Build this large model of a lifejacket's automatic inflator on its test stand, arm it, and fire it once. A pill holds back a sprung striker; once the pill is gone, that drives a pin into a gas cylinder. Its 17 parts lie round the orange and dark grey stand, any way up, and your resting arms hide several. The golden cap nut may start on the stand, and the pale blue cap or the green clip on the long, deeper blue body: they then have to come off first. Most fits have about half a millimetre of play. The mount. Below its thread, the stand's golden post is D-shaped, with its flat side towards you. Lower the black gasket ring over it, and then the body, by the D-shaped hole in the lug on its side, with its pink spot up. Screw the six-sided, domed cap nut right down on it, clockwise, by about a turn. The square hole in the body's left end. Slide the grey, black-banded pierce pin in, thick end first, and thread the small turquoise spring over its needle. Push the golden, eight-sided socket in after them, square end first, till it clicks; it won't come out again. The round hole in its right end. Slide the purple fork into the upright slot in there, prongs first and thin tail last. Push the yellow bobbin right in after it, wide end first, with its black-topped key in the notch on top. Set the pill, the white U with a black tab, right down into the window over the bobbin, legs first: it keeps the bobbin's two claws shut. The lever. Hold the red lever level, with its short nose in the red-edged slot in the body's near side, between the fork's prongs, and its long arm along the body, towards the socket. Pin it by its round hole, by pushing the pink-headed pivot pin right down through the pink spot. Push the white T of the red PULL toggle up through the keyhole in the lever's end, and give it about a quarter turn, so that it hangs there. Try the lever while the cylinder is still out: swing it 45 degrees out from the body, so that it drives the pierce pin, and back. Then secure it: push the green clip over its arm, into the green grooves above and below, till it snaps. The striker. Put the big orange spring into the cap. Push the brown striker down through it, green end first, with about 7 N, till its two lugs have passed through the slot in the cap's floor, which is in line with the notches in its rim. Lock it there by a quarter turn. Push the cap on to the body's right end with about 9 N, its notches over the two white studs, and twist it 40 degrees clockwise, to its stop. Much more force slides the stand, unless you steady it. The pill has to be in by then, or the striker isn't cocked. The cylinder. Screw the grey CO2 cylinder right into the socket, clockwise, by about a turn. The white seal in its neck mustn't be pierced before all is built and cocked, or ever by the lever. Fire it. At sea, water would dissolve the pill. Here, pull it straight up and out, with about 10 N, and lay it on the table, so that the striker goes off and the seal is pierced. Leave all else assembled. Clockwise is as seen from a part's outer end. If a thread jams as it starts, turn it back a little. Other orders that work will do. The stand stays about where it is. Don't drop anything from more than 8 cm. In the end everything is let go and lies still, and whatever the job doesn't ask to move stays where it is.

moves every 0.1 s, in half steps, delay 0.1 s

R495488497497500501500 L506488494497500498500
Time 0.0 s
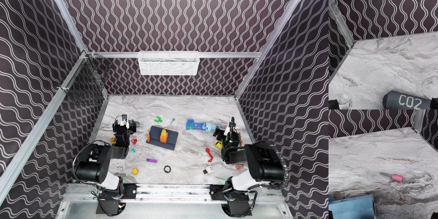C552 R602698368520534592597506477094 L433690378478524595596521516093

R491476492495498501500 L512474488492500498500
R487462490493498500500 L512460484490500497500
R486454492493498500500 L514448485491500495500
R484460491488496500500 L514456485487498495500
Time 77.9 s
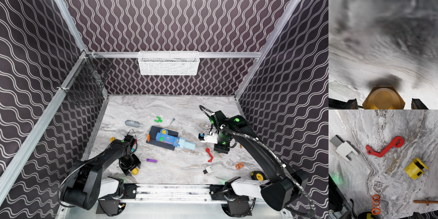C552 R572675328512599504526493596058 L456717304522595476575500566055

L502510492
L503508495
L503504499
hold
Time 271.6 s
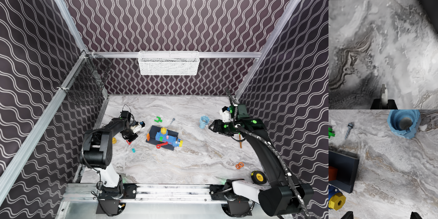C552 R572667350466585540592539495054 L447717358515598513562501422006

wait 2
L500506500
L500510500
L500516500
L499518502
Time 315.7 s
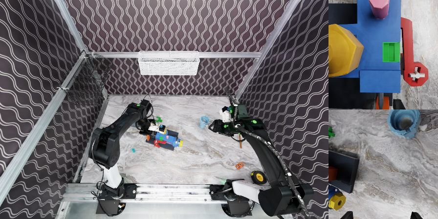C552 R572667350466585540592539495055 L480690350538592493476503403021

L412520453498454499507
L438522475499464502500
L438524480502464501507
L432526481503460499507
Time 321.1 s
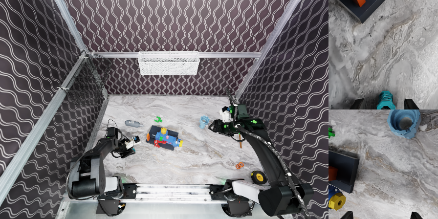C552 R572667350466585540592539495055 L449716337544587523542502409040

hold
hold
hold
hold
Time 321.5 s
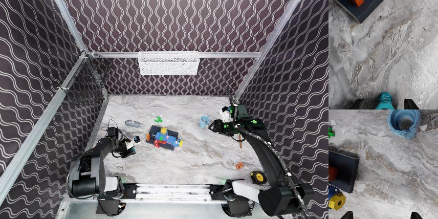C552 R572667350466585540592539495055 L450716337544587522542502409040

L500500500500502500460
L500500500500502500460
L500500500500502500482
L500498500500502500485
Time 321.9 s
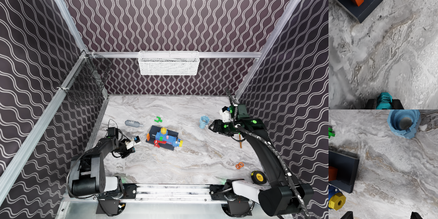C552 R572667350466585540592539495055 L450716337544587522542502409016

L500498500500502500485
L500498500500500500485
L502470501
L502440501
L507424509490492494490
L513424510479482488490
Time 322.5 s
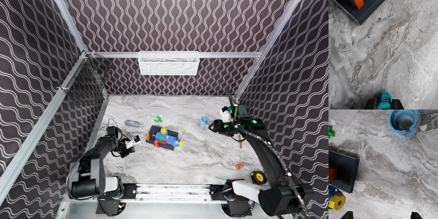C552 R572667350466585540592539495055 L450710338544587522542501409016

L518440506464474481490
L523454497456468476490
L528460496451466473490
L532458498453464473490
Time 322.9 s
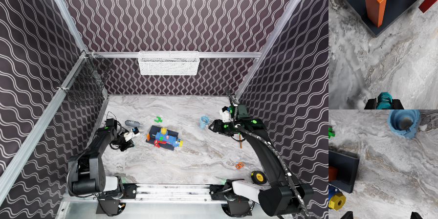C552 R572667350466585540592539495055 L450703341547587515553485417016

L532456500454464471490
L531456502454464471490
L533458503454464471490
L532458505454464471490
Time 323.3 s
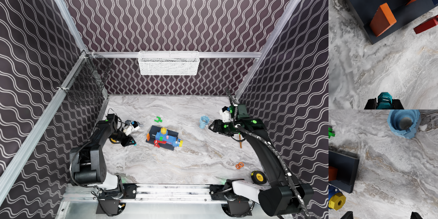C552 R572667350466585540592539495055 L453698344554584506563464431016

L533458503454464471490
L532460505453464470490
L532462505453462470490
L531464507453462470490
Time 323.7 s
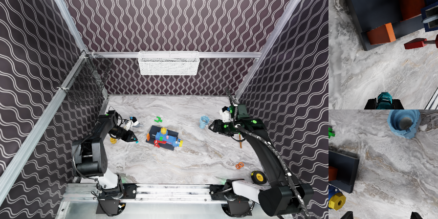C552 R572667350466585540592539495055 L456695346561579500568448449016

L530464508454462471490
L529466510454462471490
L528468512453462470490
L528470512453462470490
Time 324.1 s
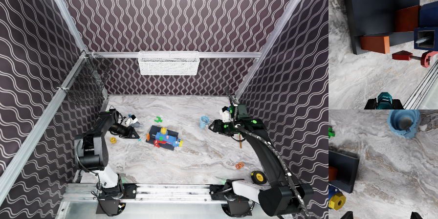C552 R572667350466585540592539495055 L460693348570571496568431476016

L528470512453462470490
L528470512453462470490
L527472513453462470490
L528474516453462470490
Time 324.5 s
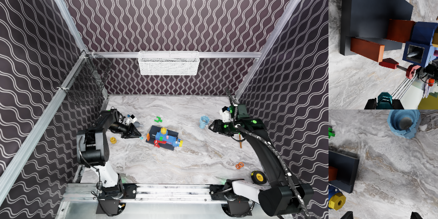C552 R572667350466585540592539495055 L462692349577563494563423499016

L529476517453464470490
L530478520454464471490
L528482523457462470490
L525486524457462470490
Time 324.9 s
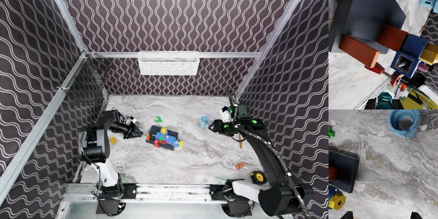C552 R572667350466585540592539495055 L465691352585553496552419529016

L527492521455464469490
L528496519454464468490
L527498518457466470490
L525498517461468472490
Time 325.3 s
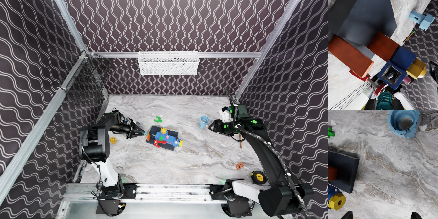C552 R572667350466585540592539495055 L469692354590544502537423552016

L522498518472476477490
L520496514483484481490
L519494511492492486490
L515492506495494488490
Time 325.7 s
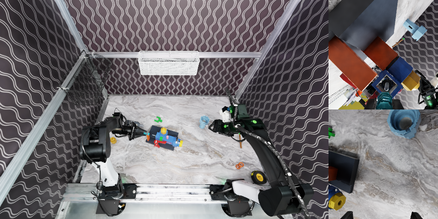C552 R572667350466585540592539495055 L471695356591540506527428564016

L512494503497496489490
L514498496497498489490
L515498495497498489490
L515498495497500489490
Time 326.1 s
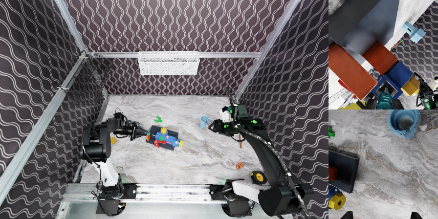C552 R572667350466585540592539495055 L472697357592540507526428565016

L511492497497500489490
L508488498499500490490
L508488498499500490490
L506488497497500489490
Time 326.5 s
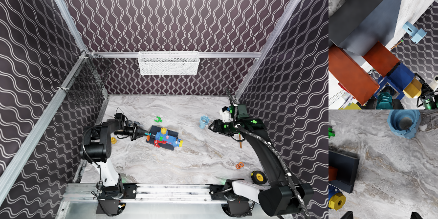C552 R572667350466585540592539495055 L473697357592539507526428564016

L508488495496500491490
L506492494496500491490
L505494496497500494490
L502498497
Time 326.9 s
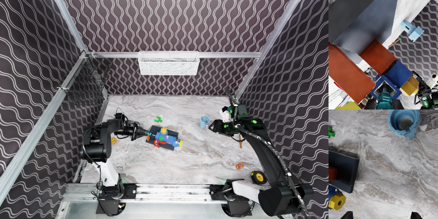C552 R572667350466585540592539495055 L473696356593536507523428565016

hold
hold
hold
hold
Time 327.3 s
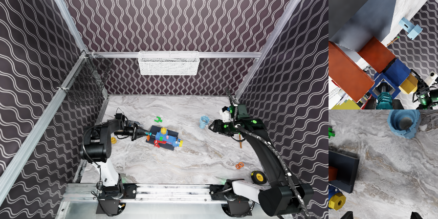C552 R572667350466585540592539495055 L474696356593535507522427565016

L504502498
L506500497
L509500496
L509496496
L505492499
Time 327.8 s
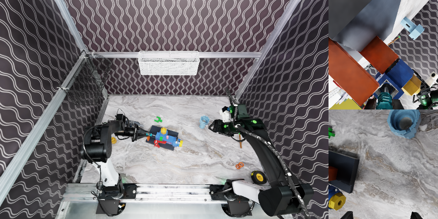C552 R572667350466585540592539495055 L475697355594535506522429566016

L503490502
L501486505
L500484504506500501490
L498486503
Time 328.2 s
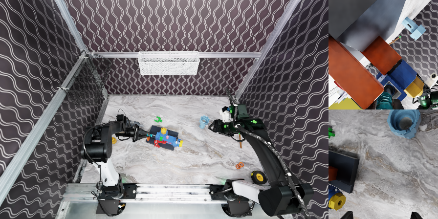C552 R572667350466585540592539495055 L475698355594535506522429567016

L498486503
L498486503
L498486503
L499492502
